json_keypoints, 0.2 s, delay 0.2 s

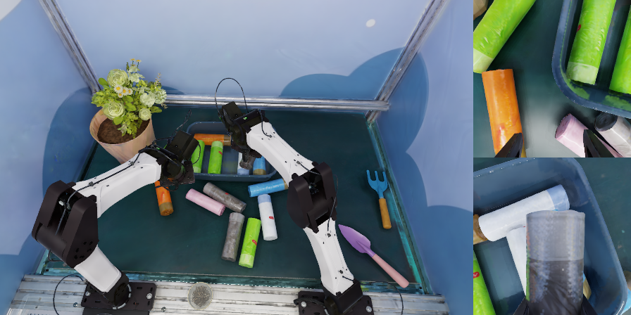R 451 -65 130, 42 -18 -89, -35 -94 2, 37. L 344 173 103, 38 11 -92, 23 -97 -2, 55. Camera -96 -42 870, 56 4 -82, 5 -100 -1
{"right": {"points": [400.1, -43.2, 236.5, 461.1, -38.5, 129.4, 440.8, -92.1, 130.8]}, "left": {"points": [298.3, 160.7, 213.2, 352.2, 136.7, 102.1, 334.9, 209.9, 103.4]}}

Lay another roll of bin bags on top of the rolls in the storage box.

{"right": {"points": [401.0, 19.9, 228.4, 459.6, 43.5, 123.8, 459.9, -3.1, 123.8]}, "left": {"points": [245.1, 213.3, 200.7, 309.5, 190.9, 91.8, 273.2, 275.3, 91.7]}}
